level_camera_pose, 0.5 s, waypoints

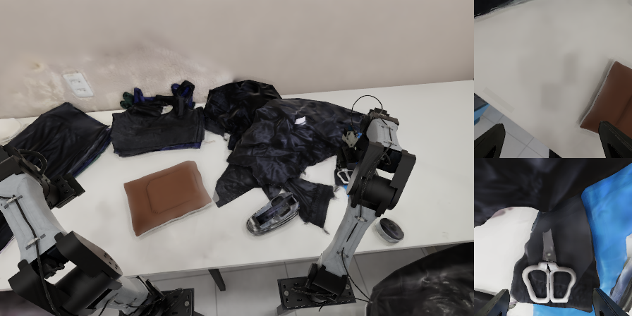R 393 783 501, 0 100 8, 99 -1 10, 80. L -494 625 291, -23 95 23, 70 0 72, 89. Camera 837, -2 82 57, 100 3 0
R598696375500600508599499510080 L376656323477595523570500572089

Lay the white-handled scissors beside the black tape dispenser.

R598703374499600505599501511080 L376656323477595523570500572090
